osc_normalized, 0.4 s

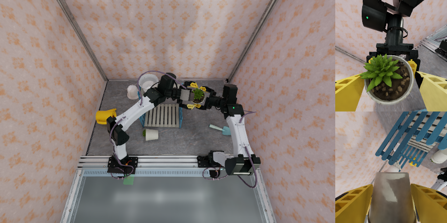R 308 -179 334, 53 76 -36, -78 27 -57, 75. L 284 -151 375, 3 -96 -27, -81 14 -57, 93. Camera -160 -4 985, 50 0 -87, 0 -100 -1

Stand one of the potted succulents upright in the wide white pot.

[0.000, 0.000, 0.000, 0.000, 0.000, 0.000, -0.38, 0.003, -0.002, 0.005, 0.000, 0.000, 0.000, -1.00]
